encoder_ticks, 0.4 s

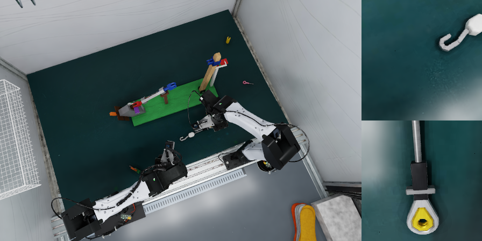R joints 22 80 46 -57 -2 -69, 191 -222 48, -2 2 -100, 100 2 -1, 5. L joints -83 77 40 -26 -27 -49, 113 21 73, 50 -35 -79, -48 -87 8, 39. Camera 9 12 1093, 23 -8 -97, -34 -94 0
2295,2954,2575,1397,2027,1261,5,1105,2925,2505,1751,1745,1495,39

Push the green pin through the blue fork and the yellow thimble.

2295,2954,2575,1397,2027,1261,6,1162,2870,2536,1518,1778,1258,39
